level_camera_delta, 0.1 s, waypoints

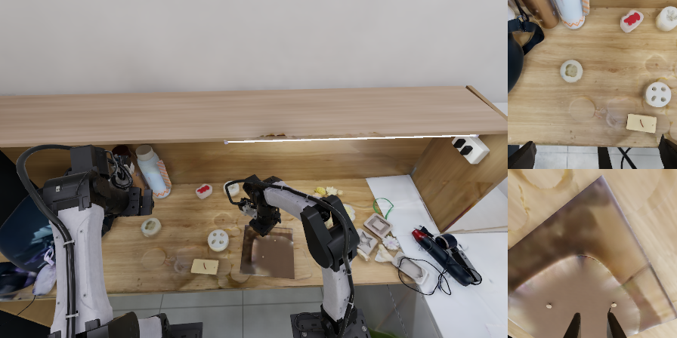R 34 800 444, -1 100 -1, 63 2 78, 18. L -325 537 378, -5 86 50, 100 1 8, 92. Camera 864, 0 72 69, 100 0 0

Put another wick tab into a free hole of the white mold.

R524515500502497499499 L500500500
